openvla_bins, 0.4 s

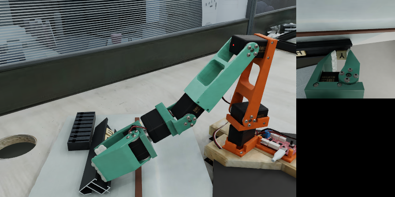R -58 92 378, -87 49 -3, 21 32 -92, 16. Camera 298, -1 -91 -42

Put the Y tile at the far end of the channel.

128 128 128 130 127 128 95
